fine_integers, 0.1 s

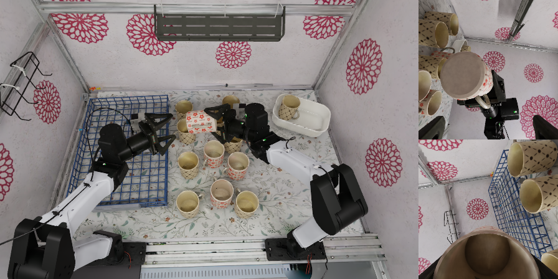R 394 -24 231, 53 80 -27, -24 -16 -96, 81. L 337 107 272, 57 -81 -10, 17 -1 99, 92. Camera -104 0 913, 52 -2 -85, -3 -100 1
39439,-2373,23070,-17456,6383,-3315,8118,33736,10723,27182,15705,6130,3633,9180

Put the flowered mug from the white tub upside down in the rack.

39297,-1191,26431,-16150,5890,-3848,3979,33638,10576,27518,15646,5982,3688,9180
